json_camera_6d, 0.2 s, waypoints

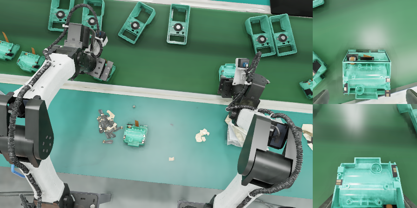R 281 -98 916, 0 -59 81, 100 2 1, 72. L -212 -137 889, 13 -5 99, 92 38 -10, 93. Camera 865, 1 -33 -94
{"right": {"position": [0.281, -0.098, 0.916], "rotation": [0.018, -0.810, -0.586, 1.000, 0.016, 0.009], "gripper": 0.072}, "left": {"position": [-0.212, -0.137, 0.889], "rotation": [0.372, -0.924, -0.093, 0.920, 0.380, -0.099], "gripper": 0.093}}

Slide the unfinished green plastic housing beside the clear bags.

{"right": {"position": [0.279, -0.096, 0.922], "rotation": [-0.012, -0.805, -0.594, 0.999, -0.034, 0.026], "gripper": 0.065}, "left": {"position": [-0.212, -0.137, 0.889], "rotation": [0.365, -0.928, -0.083, 0.923, 0.372, -0.100], "gripper": 0.094}}
